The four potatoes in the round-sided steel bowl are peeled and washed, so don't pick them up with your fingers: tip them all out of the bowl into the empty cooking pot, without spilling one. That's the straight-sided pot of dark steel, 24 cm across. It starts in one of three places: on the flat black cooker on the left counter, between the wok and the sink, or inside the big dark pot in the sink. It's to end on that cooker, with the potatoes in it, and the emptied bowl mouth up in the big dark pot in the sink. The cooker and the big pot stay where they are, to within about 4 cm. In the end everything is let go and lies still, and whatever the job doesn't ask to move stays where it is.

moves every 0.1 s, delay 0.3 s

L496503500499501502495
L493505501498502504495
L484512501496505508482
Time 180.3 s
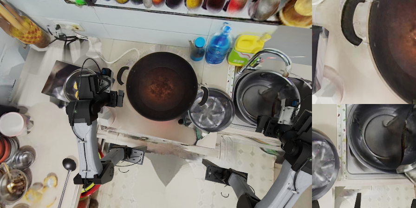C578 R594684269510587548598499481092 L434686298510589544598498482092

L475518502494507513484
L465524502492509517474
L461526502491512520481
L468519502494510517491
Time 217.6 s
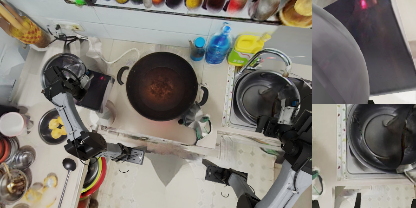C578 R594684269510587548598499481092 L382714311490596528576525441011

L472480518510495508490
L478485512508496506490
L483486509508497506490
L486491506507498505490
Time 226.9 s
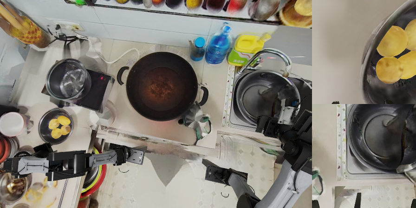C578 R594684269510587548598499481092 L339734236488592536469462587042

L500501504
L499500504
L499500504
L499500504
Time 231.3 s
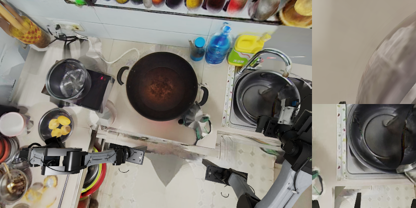C578 R594684269510587548598499481092 L338753245488592539468460586030

L500500499500500500470
L500500500500500500491
L498497501501501501493
L498497501501501501493
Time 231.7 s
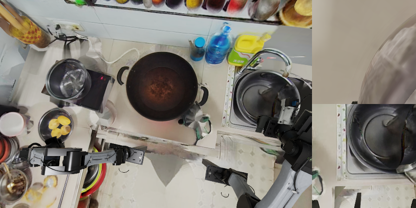C578 R594684269510587548598499481092 L338754245489592537467461586009

L498497501501501501493
L496492502502501502493
L495488502502501503493
L490475503504501506493
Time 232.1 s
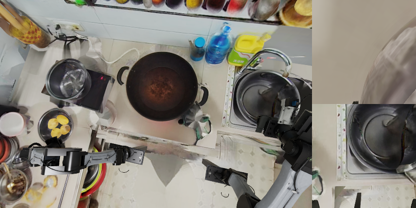C578 R594684269510587548598499481092 L338754244489592537467462586008

L486461504505501509493
L482444503506501513493
L479427503507501516493
L477430505508501518493
L481418506507501522493
L485430507508501519493
L493424506507500518493
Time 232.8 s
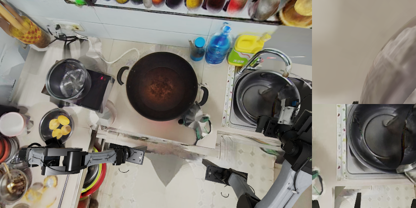C578 R594684269510587548598499481092 L340750244493593535465465587008

L498416508506499521493
L497424508506499520493
L499416511506498524493
L500412517506499525493
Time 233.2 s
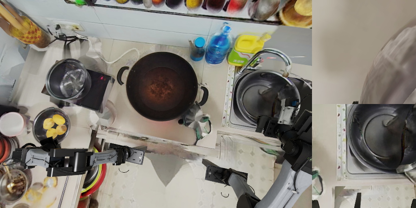C578 R594684269510587548598499481092 L341740243487593534468463587008

L499426517506500521493
L496418521506501524493
L490411525505501526493
L490421522505501523493
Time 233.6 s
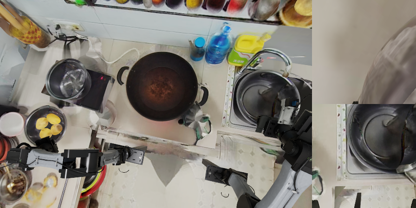C578 R594684269510587548598499481092 L343725244474591532471461587008

L488411526505501527493
L492427518506500522493
L491421526504501525493
L493431520505500522493
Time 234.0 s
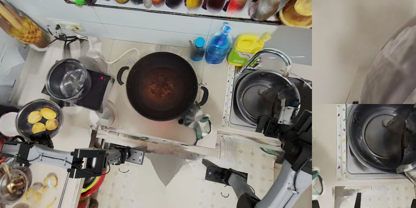C578 R594684269510587548598499481092 L342713249463588530478460589008

L491420528504501527493
L493427519505500524493
L492422526503500528493
L494430518505499524493
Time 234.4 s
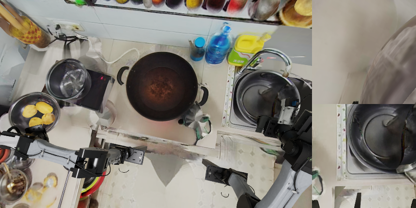C578 R594684269510587548598499481092 L340705255455585528484461591008

L493425525503500528493
L491429531501500529493
L489431538498500532493
L492438528500499526493
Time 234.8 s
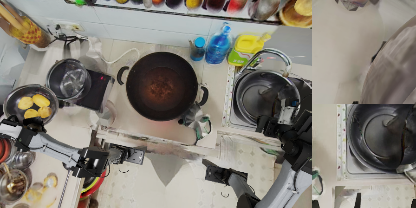C578 R594684269510587548598499481092 L338698263446580526492465593008

L489449524498497524493
L485457525496496525493
L484459519497496523493
L491462519497496523493
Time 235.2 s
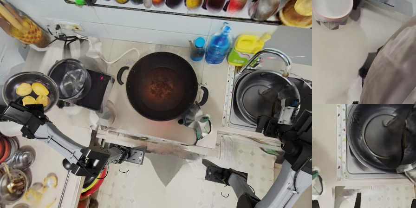C578 R594684269510587548598499481092 L337692277434571525505471596008

L493463519496494525493
L496463519497493528493
L501466514497492528493
L503466506497491527493
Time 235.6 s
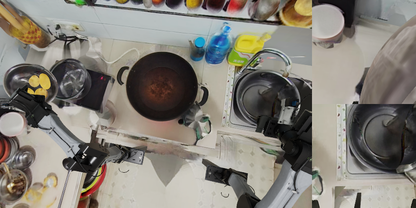C578 R594684269510587548598499481092 L333689287422559520511482598008

L505464502498490526493
L507463500498490526493
L509465500499490525493
L513469497498491524493
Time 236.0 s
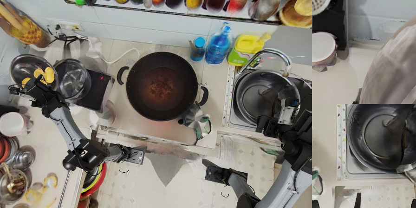C578 R594684269510587548598499481092 L333688298410540517516492598008

L516473495498492523493
L518476493497492521493
L520479494495493520493
L521484497493495518493
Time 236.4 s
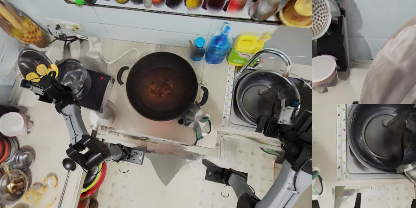C578 R594684269510587548598499481092 L337686303402517514514500599008

L521489498491496517493
L519498500488496515493
L516506502485496512493
L511507503484497508493
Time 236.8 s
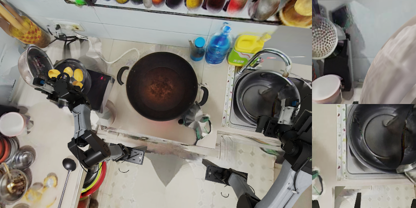C578 R594684269510587548598499481092 L343682304401493511510504599008

L509503503487498508493
L509496502491499508493
L509495503493500508493
L508496504494500507493
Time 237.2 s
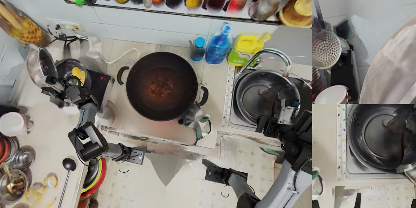C578 R594684269510587548598499481092 L348685305402481509507515599008

L506496504495501506493
L506496505495501506493
L505495504498502504493
L504495504500503503493
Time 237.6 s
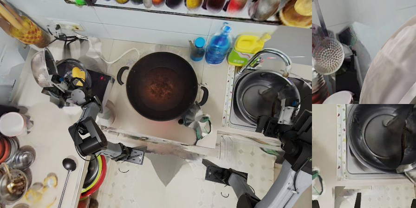C578 R594684269510587548598499481092 L351686305404475509504522598008

L503494503501503502493
L502493503502503502493
L502492503502503502493
L502491503502503502493
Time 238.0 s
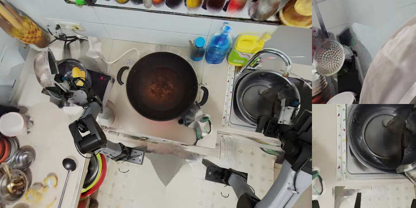C578 R594684269510587548598499481092 L352687306404474509503526597008

L502491503502503502493
L502491502502503503493
L503491502503503503493
L503491502503503503493
L502491503502503502493
L502491503502503502493
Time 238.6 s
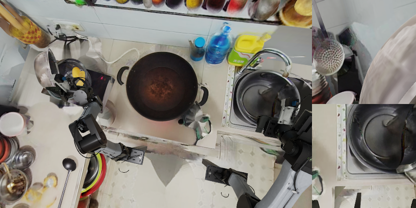C578 R594684269510587548598499481092 L352687306404474510503526597008

L502491502502503502493
L502490502503503503493
L502490502503503503493
L506487501502505501493
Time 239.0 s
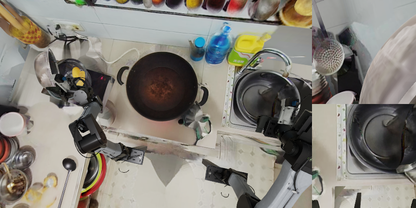C578 R594684269510587548598499481092 L352688306404474510503526596008

L509483499502506500493
L518474494504510496493
L526457488509514495493
L534444483515517493493
L537441483518519492493
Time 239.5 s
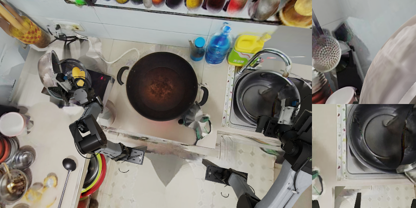C578 R594684269510587548598499481092 L352692307403481513506535594008

L528452488519515494493
L528457489518515493493
L530460490514517490493
L526456492515514493493
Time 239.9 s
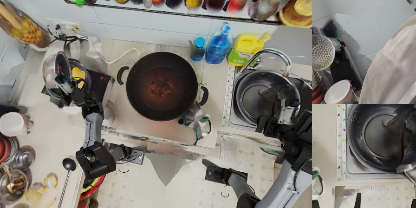C578 R594684269510587548598499481092 L362683303404494526522536591008

L529443489521514493493
L534444485519515489493
L528453486517513492493
L529452486519513491493
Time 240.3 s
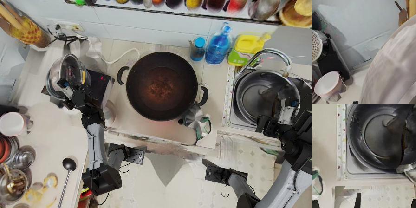C578 R594684269510587548598499481092 L370682300408508538538534586008

L533458482515514488493
L528463485514512490493
L530458485517512489493
L534462481513513487493
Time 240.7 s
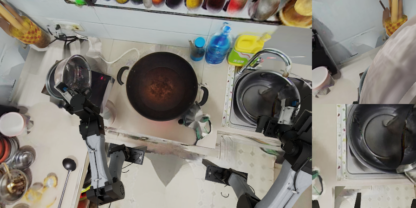C578 R594684269510587548598499481092 L379678295415520549553528580008

L529466483513511489493
L530464483514511488493
L534468479512512486493
L528471483511510489493
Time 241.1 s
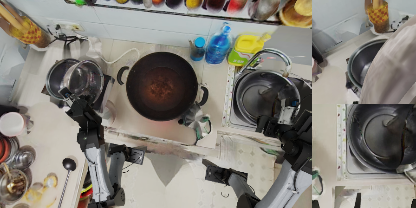C578 R594684269510587548598499481092 L389677290426533558566522572008

L530470483513511487493
L534474480509512485493
L529476483509510487493
L531474484511510486493
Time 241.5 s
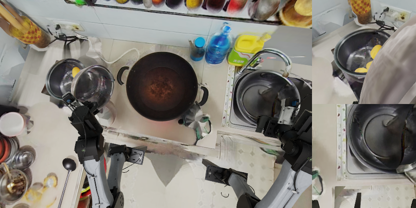C578 R594684269510587548598499481092 L398675285437542566576513564008

L534477481508512484493
L527479484508509487493
L528478485509510486493
L533482480506511484493
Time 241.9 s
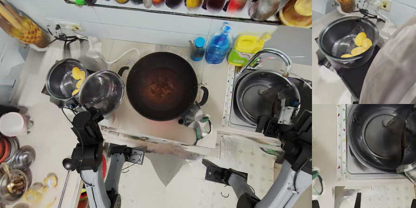C578 R594684269510587548598499481092 L407675280452553570584505554008

L539486478503514481493
L541486479504515479493
L540488480503515479493
L540491478501515479493
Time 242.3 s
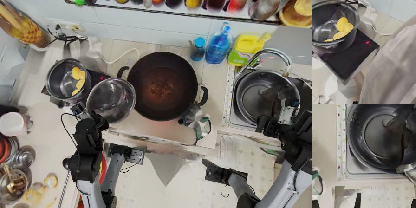C578 R594684269510587548598499481092 L417676274469561573591496542008

L539494477500515479493
L537496477499514479493
L535502476496513480493
L534506475493513481493
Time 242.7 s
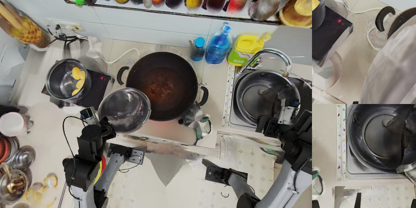C578 R594684269510587548598499481092 L430678268494570571596483524008

L522502482496507485493
R496502496 L521508482494507487493
R491504493499501501500 L524513479491509487493
R492504492 L518511482492507489493
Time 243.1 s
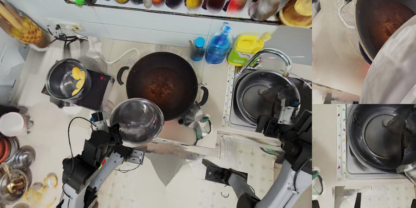C578 R594684269510587548598499481092 L442681262517575564595471508008

R482507486498501502495 L519510480492507489493
R473511479496502503495 L522511476491510489493
R474511478496502503500 L519510478492508490493
R474511477497504504494 L516510480491505490493
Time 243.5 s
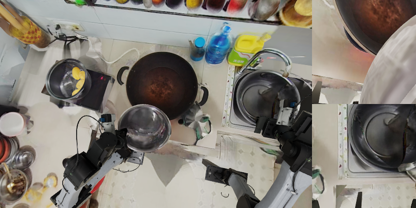C578 R593685267509587548598500481091 L450686257530579554593464501008

R472513476496504504494 L516510480491505491493
R467516473495504505500 L519512479490506491493
R477511480497505504500 L514507484492504491493
R479512479497506504493 L514509482492503493493
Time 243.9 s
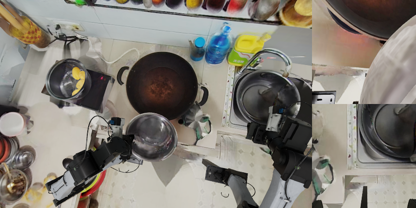C578 R583688261505589545598503482084 L456692251540582541591459493008

R476515477496506505493 L515513479491505493493
R471517472495505505500 L518518477489505494493
R480512479497505504500 L511512484491501495493
R481513479497506504494 L512513482491502496493
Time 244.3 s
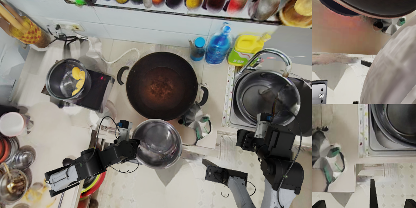C578 R573692254501591542598507482078 L462697245546584529589456489008

R478516476496506505494 L515517480490503497493
R474518472495505506500 L518524477488504499493
R483513479497507505500 L513517483490502499493
R483514479497507505500 L514519483490501500493
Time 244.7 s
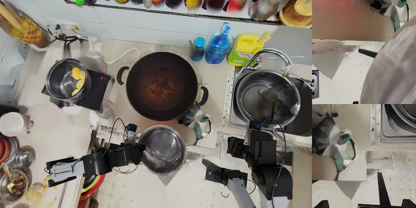C578 R564695247496592539598512482072 L467704239547586518588454487008

R480516476496506506500 L516523483491502500493
R476518472495506507500 L517529480490503502493
R485514479496508505500 L511521484491502502493
R485515480496509506500 L510517486492501500493
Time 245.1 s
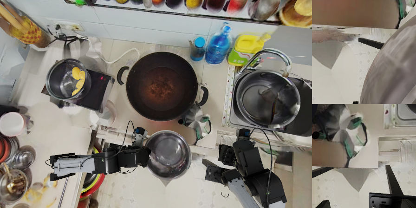C578 R555700239489593535597518483071 L472713234546588508589455488008

R483516478496508507500 L512516487493501498493
R478518474496507508500 L513520486492501499493
R484513483498508507500 L509515489493501500493
R484514485498510507500 L506509491495501499493
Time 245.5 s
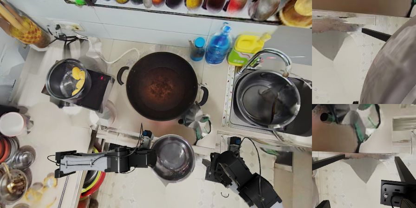C578 R546704230482593531596524484071 L477722230542591501590458488008

R481517483497509507500 L506505493496501498493
R478520480496507508500 L507504493496501497493
R479525485497508507500 L505502495497500498493
R480531490497508506500 L503498496497500498493
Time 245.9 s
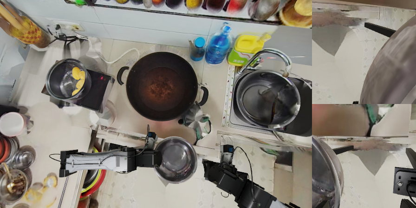C578 R539708222473593527594532484071 L479730227538592496592461489008

R488526495498507503500 L503495496498500497493
R492529502499506500500 L503494497498500496493
R491531507500504500500 L503494497498500496493
R494530508500502498500 L503494498498500496493
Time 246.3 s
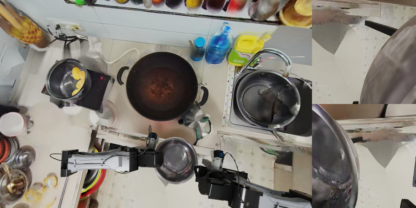C578 R530716216466591523590538480071 L480732226538592494592462490008

R496527507500501496500 L503494498498500496493
R496524506500499496500 L503494498498500496493
R496523505500499495500 L503495498499500496493
R499519504500499496500 L503495498499500496493
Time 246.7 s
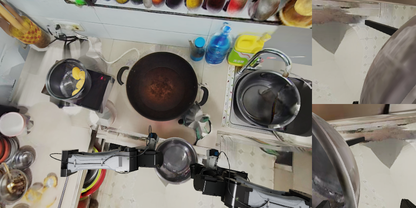C578 R526725217465591523588540476071 L480732226538592494592462490008

R499516503500499496485 L503494499499500496493
R499514503500499497485 L503494499498500496493
R500511502500499497493 L503494498498500496493
R501506502500499498485 L502495500500500497493
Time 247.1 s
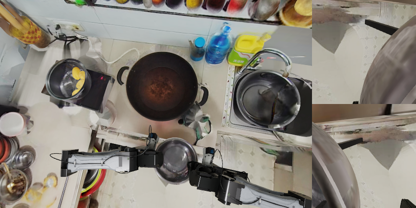C578 R524730218467592523589538476067 L480732226538592494592462490008

R500500502501500500485 L502496501
R499497503502500501493 L501497503501499498493
R499496503 L501498503501499499493
R499496503 L501497503
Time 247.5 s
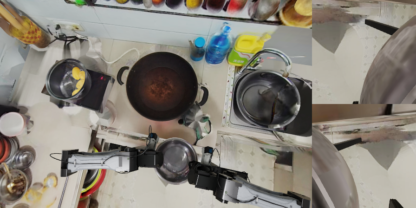C578 R524732219468592522590537476045 L480732226538592494592462490008

R499497503 L501496503
R499497503 L501495503
R499497503 L501495503
R499497503 L501495503
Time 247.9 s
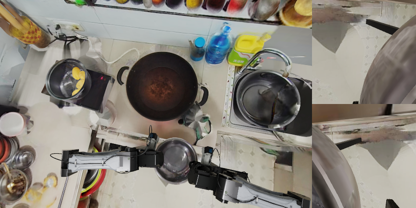C578 R524732219468592522590537476042 L480732226537593494592463490008

R499497503 L501495503
R499497503 L501495502
R499497503 L501495502
R499496503 L501496502
R499497502 L502496502
R499498501 L502495502
L501496502
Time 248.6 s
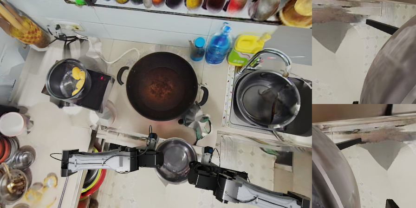C578 R524732219468592523590537477042 L480732226537593494592463490008

L502496502
R499499500501500501460 L502495502
R499499500501500501460 L501496502
R502501500500501500485 L501496502
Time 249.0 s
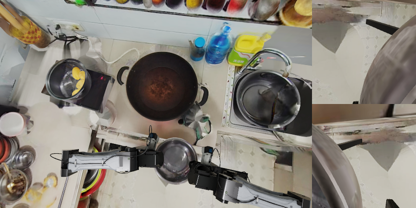C578 R523732219468592523590537477042 L480732226537593494592463490008

R505503498499499498491 L500496501
R505502497499499498491 L500496500
R505502497499498498491 L501495501
R504502497 L501495501501500498536
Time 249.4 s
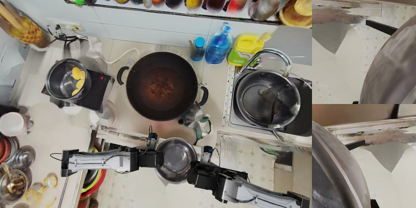C578 R522731220466591525589539476010 L480732226537593494592463490008

R504502497 L500496500501500498536
R500500498500498501493 L499497501501500499522
R499499498500499502493 L499498502
R500499498500500502493 L499498502
R500499498 L499498502
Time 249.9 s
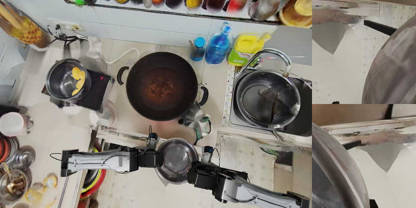C578 R523732220469592524590536476009 L481732226538592494592461490042

L499493502
L499488502501500498500
R505500502499502502493 L498474502501500495500
R510501506499504501493 L498460503501500492500
R520504512498508500493 L495451503501501491500
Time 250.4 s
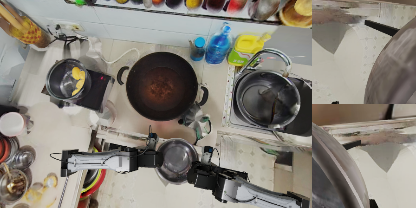C578 R523732220469592524590536477009 L480732226537593494592462490042

R528508515497510498493 L492450503500501492500
R527509512497509497493 L493458502500501494500
R531512513497509496493 L492464500499502495500
R532512514497510496493 L492465499499502496500
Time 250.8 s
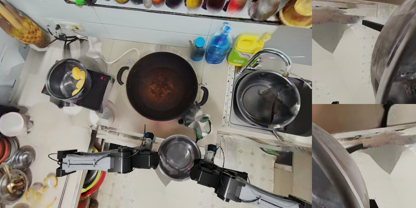C578 R528730225470591527587538468009 L476720227541591495590458490042

R535512515497511496493 L491467499499502496500
R534511515496511496493 L494473499499502496500
R534510515496511496493 L496479499499502497500
R531509514496509496493 L497483498499502498500
